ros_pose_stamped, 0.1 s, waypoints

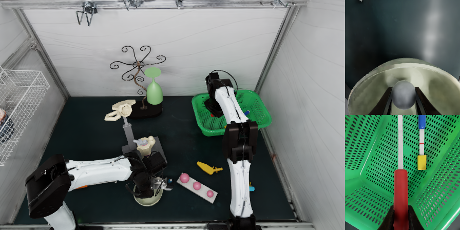R 507 -286 130, 26 -20 -95, -80 -59 -9, 18. L 157 34 41, 0 -10 -99, -100 -1 0, 35. Camera -140 -65 878, 65 0 -76, -1 -100 0
right_pose: {position: {x: 0.5068, y: -0.2864, z: 0.1304}, orientation: {x: 0.877, y: -0.451, z: 0.161, w: 0.030}}
right_gripper: {position: 0.0177}
left_pose: {position: {x: 0.1571, y: 0.0336, z: 0.0411}, orientation: {x: 0.710, y: -0.703, z: 0.035, w: 0.038}}
left_gripper: {position: 0.0348}

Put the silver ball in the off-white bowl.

right_pose: {position: {x: 0.5593, y: -0.2997, z: 0.1064}, orientation: {x: 0.857, y: -0.469, z: 0.212, w: 0.013}}
right_gripper: {position: 0.0000}
left_pose: {position: {x: 0.1571, y: 0.0336, z: 0.0410}, orientation: {x: 0.710, y: -0.703, z: 0.034, w: 0.038}}
left_gripper: {position: 0.0000}
